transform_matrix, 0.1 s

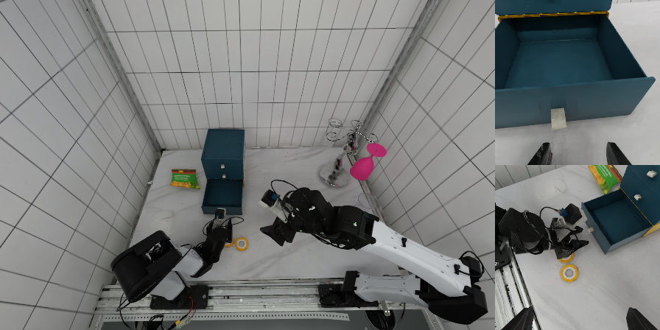R 168 -10 286, 37 65 -66, 87 -50 0, 78. L 274 158 51, 90 -14 -41, -15 -99 1, 45. Camera -107 55 875, 64 0 -76, -1 -100 -1
right matrix: 0.329 0.867 0.374 0.168 0.570 -0.498 0.654 -0.010 0.753 -0.002 -0.658 0.286; gripper: 0.078
left matrix: 0.405 -0.152 0.902 0.274 -0.056 -0.988 -0.141 0.158 0.912 0.007 -0.409 0.051; gripper: 0.045

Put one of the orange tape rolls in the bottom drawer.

right matrix: 0.328 0.868 0.372 0.168 0.571 -0.496 0.654 -0.011 0.752 -0.002 -0.659 0.286; gripper: 0.079
left matrix: 0.499 -0.450 0.741 0.238 -0.266 -0.893 -0.364 0.144 0.825 -0.015 -0.565 0.039; gripper: 0.054
